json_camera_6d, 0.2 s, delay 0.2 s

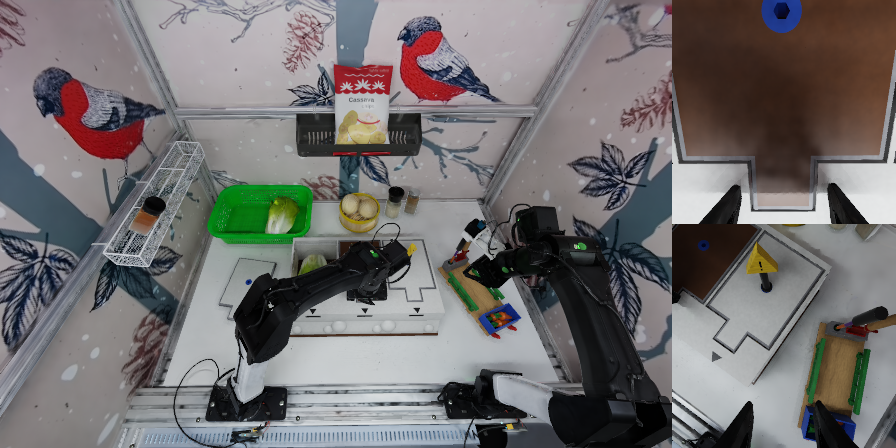R 348 113 706, -29 25 92, 81 -44 38, 43. L 82 201 810, 1 46 89, 100 -2 0, 58. Camera 878, 0 -65 -76
{"right": {"position": [0.348, 0.113, 0.706], "rotation": [-0.503, -0.861, 0.076, 0.813, -0.442, 0.378], "gripper": 0.043}, "left": {"position": [0.082, 0.201, 0.810], "rotation": [-0.012, -0.889, 0.458, 1.000, -0.015, -0.002], "gripper": 0.058}}

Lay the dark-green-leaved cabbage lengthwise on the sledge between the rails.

{"right": {"position": [0.348, 0.113, 0.706], "rotation": [-0.503, -0.861, 0.075, 0.814, -0.443, 0.377], "gripper": 0.043}, "left": {"position": [0.073, 0.185, 0.786], "rotation": [0.004, -0.880, 0.475, 1.000, 0.013, 0.015], "gripper": 0.059}}
